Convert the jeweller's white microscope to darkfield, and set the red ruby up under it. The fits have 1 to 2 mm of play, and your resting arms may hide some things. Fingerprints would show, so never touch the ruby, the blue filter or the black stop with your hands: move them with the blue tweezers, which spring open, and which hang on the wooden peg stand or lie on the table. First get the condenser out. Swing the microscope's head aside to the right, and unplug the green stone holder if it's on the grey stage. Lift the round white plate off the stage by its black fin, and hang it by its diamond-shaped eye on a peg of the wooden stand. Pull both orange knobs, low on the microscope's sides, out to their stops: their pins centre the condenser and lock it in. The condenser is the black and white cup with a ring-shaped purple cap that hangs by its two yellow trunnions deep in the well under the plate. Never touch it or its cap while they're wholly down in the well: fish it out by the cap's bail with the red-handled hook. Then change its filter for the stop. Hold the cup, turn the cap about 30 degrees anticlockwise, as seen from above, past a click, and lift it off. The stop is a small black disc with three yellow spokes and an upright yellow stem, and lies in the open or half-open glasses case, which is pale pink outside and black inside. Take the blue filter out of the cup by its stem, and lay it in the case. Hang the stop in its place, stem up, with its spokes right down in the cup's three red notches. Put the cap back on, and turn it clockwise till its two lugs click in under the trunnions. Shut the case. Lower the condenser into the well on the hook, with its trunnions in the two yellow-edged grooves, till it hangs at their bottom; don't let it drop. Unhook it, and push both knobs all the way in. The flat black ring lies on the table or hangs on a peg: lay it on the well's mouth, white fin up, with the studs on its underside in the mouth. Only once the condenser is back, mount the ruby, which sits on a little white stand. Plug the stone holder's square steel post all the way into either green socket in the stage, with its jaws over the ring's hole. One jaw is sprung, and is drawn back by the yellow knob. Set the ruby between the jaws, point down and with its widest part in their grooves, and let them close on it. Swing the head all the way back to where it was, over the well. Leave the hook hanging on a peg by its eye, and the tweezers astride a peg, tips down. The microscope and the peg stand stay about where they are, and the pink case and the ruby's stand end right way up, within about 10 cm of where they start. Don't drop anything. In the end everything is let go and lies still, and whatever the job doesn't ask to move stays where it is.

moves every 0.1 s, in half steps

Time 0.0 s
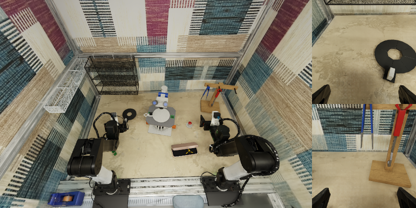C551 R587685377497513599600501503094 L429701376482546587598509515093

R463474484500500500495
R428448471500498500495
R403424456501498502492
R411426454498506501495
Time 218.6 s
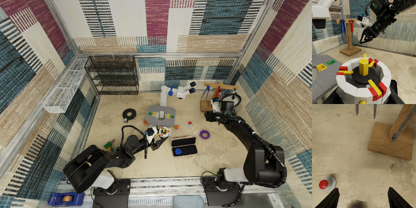C551 R591687378491573568599503510068 L512672337589500545545500411056

R492520461517470503500
R489518463519468502506
R487520460521464503506
R492534442519462502500
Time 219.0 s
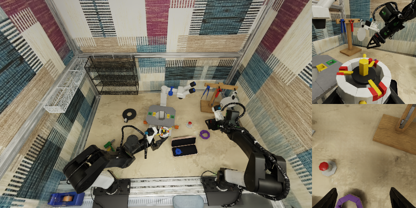C551 R592693369482570570598503522074 L512672337589500545545500411056

R488522457516468501500
R484520459519466502507
R486524453519464502507
R491536440517462503500
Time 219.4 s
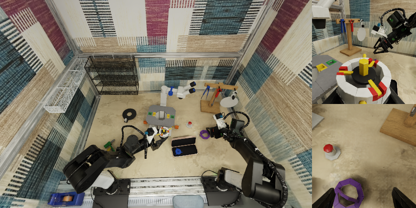C551 R594698360473566570594503533080 L512672337589500545545500411056

R487528451514466502500
R480520459514466502507
R478516464515468504507
R482518462513472505500
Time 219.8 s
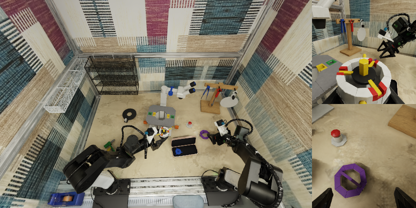C551 R595702354466563570590501543086 L512672337589500545545500411056

R481520465509474505500
R481516469507476505500
R480516472505478506500
R478522468502482508500
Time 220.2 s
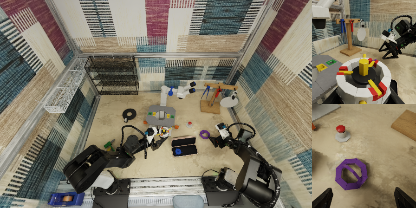C551 R595703351462560571587496550086 L512672337589500545545500411056

R475526468498484510500
R475524468496484511500
R476522469496486511500
R478520473497488512500
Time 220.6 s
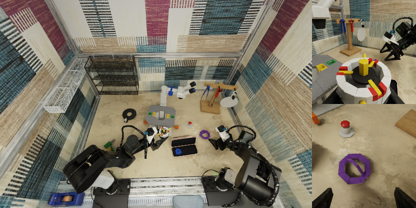C551 R595705348460559570584494554086 L512672337589500545545500411056

R475518476495490513500
R475516481495492513500
R476514483495492513500
R476512483495494513500
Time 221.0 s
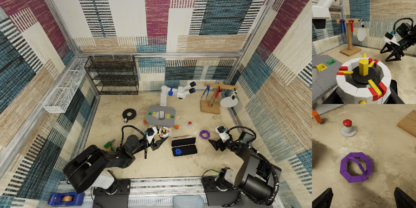C551 R595706348458559569583494555086 L512672337589500545545500411056

R477512485495494512500
R482510486495496512500
R488506493495498509500
R493504495
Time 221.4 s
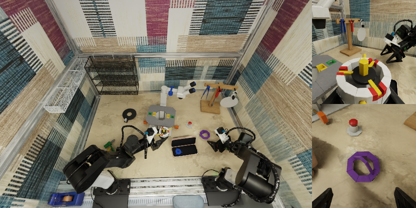C551 R593707346454558567582499557086 L512672337589500545545500411056

R496500497
hold
hold
hold
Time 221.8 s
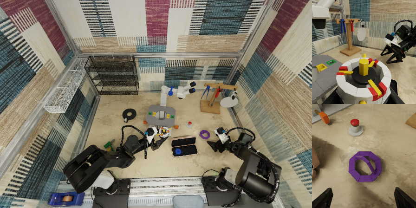C551 R592707346453558567582500557086 L512672337589500545545500411056

hold
R494510514
R485520525500498500500
R481528538501498497496
R486528545
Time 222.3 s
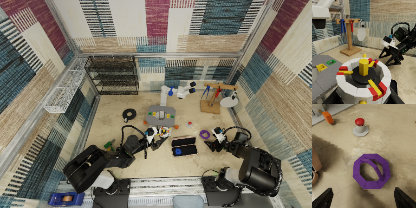C551 R588711347449558564580505560084 L512672337589500545545500411056

R502516541506506490500
R509512542506508490500
R509510540506508490500
R505512538505506491500
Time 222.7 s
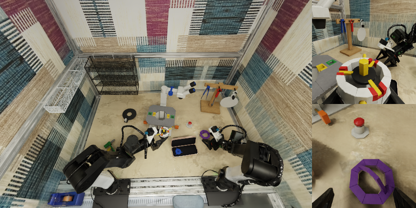C551 R586713351449558563580505560083 L512672337589500545545500411056

R506510535506506490500
R510508533506508490500
R508508530506508490500
R507508528505506491500
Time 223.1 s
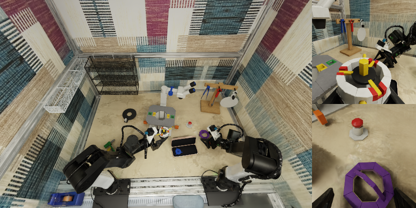C551 R584715354449557564580504560083 L512672337589500545545500411056

R507508528505506491500
R508508525505506491500
R511502523505506493500
R513498522505506493500
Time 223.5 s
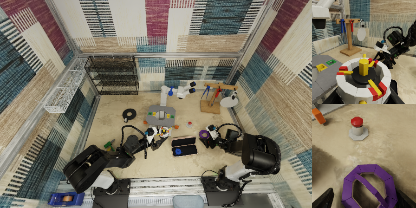C551 R584716355449558564580504560083 L512672337589500545545500411056

R513498518505506493493
R513498518505506491493
R512498516505506491500
R512498516505506491500
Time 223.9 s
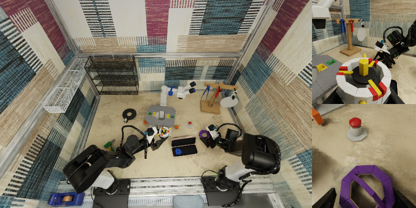C551 R584716356450558565580503559077 L512672337589500545545500411056

R511498513504504494500
R509498509502504495500
R505500506501502497495
R503498505502500499495
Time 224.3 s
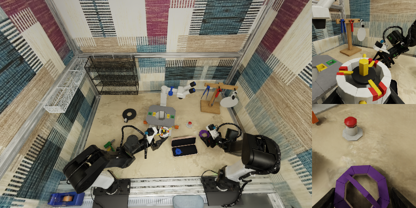C551 R585717357453558566582500558074 L512672337589500545545500411056

R500496504
R500496504
R500496504
R499496503
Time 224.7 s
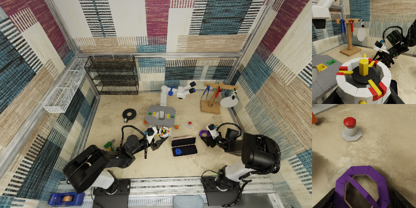C551 R585716357453558566582500558073 L512672337589500545545500411056

hold
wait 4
R500500500500500500493
R500500500500500500493
R499500498
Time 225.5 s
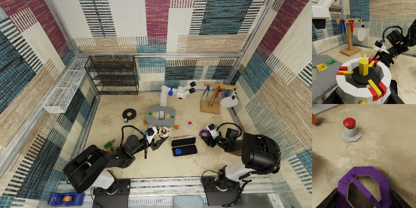C551 R585716357453558566582500558067 L512672337589500545545500411056

R499500498
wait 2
R499500498500500500495
R500500500500500500495
R499500498500500500495
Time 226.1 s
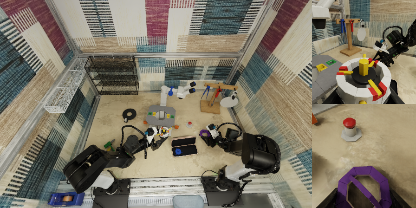C551 R585716357453558566582500558066 L512672337589500545545500411056

R500500500500500500506
hold
R499500498500500500490
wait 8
R498478501
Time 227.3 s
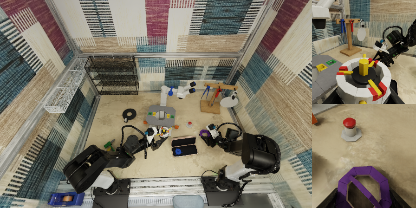C551 R585716357453558566582500558066 L512672337589500545545500411056

R496456502500496500490
R492430506500490500490
R488416512497484499490
R471412505494474501490
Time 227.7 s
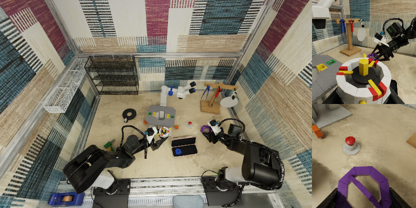C551 R585703361452556568579495561066 L512672337589500545545500411056

R456416492488468503490
R434424470484462503490
R420424454484460503490
R404422440486456503490
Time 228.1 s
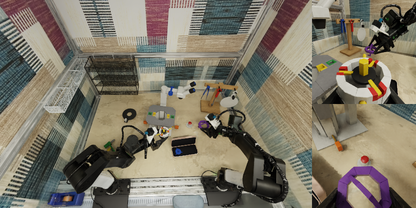C551 R576689360441557557566494575066 L512672337589500545545500411056

R400416435487454502490
R399412434487452502490
R401410435487454502490
R403410434487454500490
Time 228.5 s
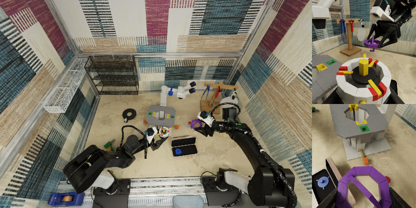C551 R559674352429558540545494589066 L512672337589500545545500411056

R403410434488454499490
R406410435488456499490
R409414437488456499490
R415424444485460496490
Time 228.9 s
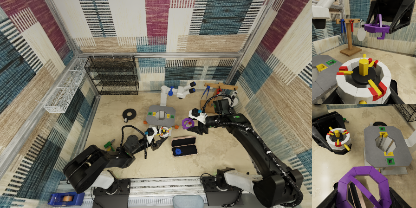C551 R542657344421558520521493598066 L512672337589500545545500411056

R421430447487462495490
R432442455487468495490
R441454462488472495490
R440484473490476494490
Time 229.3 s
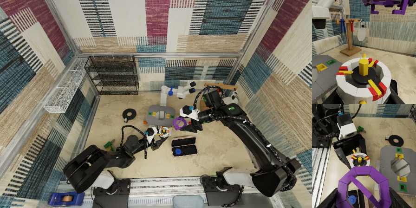C551 R529646337419558504501495600066 L512672337589500545545500411056

R434508483490478494490
R430532494492482493490
R434536506495488494490
R441530516501492497490
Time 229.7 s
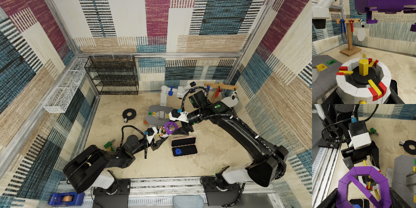C551 R518650334421560490488500599066 L512672337589500545545500411056

R452524519502496499490
R461522521504498498490
R468522520501498497490
R475520517
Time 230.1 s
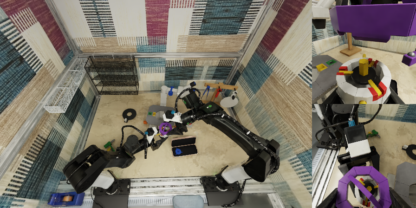C551 R512653334421560487484500599066 L512672337589500545545500411056

R483520515
R489520514
R491524513
R495528512
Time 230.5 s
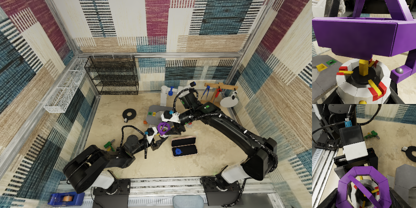C551 R510655335420559488484498599066 L512672337589500545545500411056

R495530509
R498532510
R500530509
R500524509
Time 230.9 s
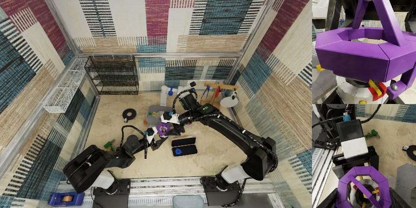C551 R510657335420559488484498599066 L512672337589500545545500411056

R500518509
R500516509
R499518507
R501518506497502495490
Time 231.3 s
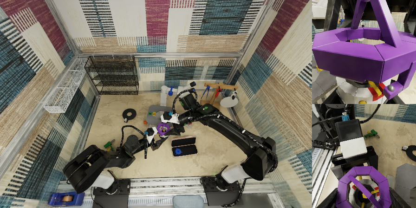C551 R509657336420559488484498599066 L512672337589500545545500411056

R501516506
R500512504
R501506502
hold
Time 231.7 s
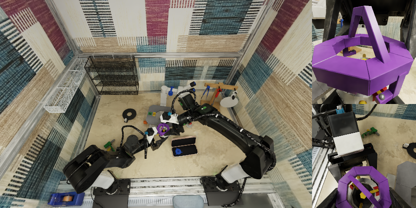C551 R509659337421561488484499599066 L512672337589500545545500411056

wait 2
R502500499
R504502500
R504504500
R506504499500502500490
R507504496
R508500498
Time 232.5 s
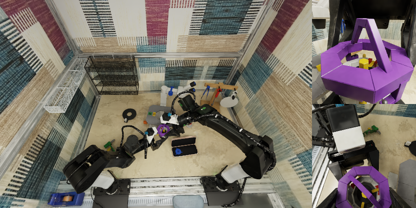C551 R510661336422561487485501599066 L512672337589500545545500411056

R505492502
R504492500
R504492500
R504492500
R504492500
R504492500
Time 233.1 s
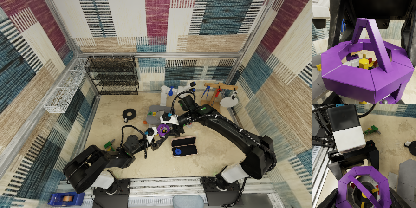C551 R510661336422561488485500599066 L512672337589500545545500411056

R504492500
R503492501
R502494499
R500496500
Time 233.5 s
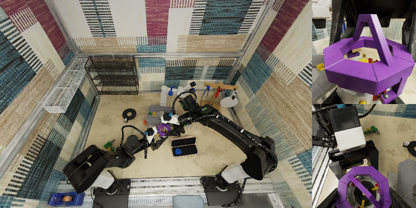C551 R510660336422561488485500599066 L512672337589500545545500411056

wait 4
R499502503
R498502505
R498502505
R497502504
R497502504
R497502504
R497502504
R497502504
R496502502
R496502502
R496502502
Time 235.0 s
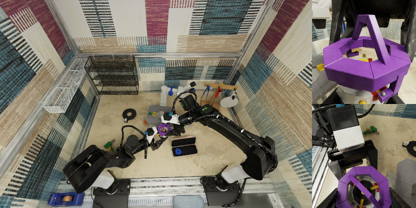C551 R511660337422561489485499599066 L512672337589500545545500411056

hold
hold
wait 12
R500502500
R500508500
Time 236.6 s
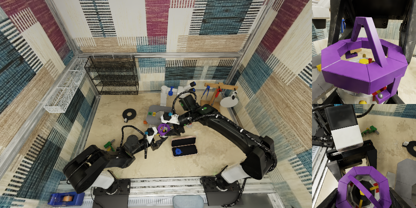C551 R510660337421561489485499599066 L512672337589500545545500411056

R500512500
R501516497
R502522495
R504526494
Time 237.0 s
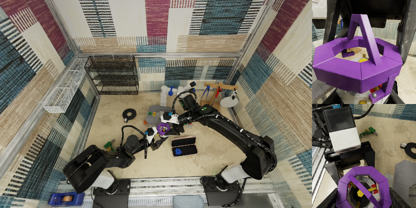C551 R510660338421560490485497599066 L512672337589500545545500411056

R505528493
R505528493
R505528491
R505530491
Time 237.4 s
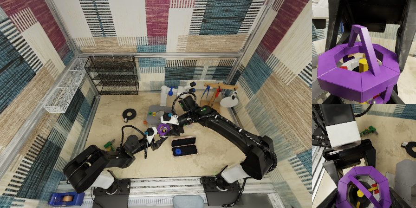C551 R510662338421560490485498599066 L512672337589500545545500411056

R505524493
R505520493
R504516494
R505516491
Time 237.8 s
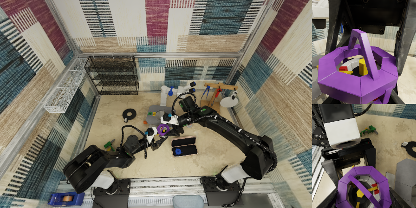C551 R510663338421560490485497599066 L512672337589500545545500411056

R505518491
R505518491
R505514493
R505510496
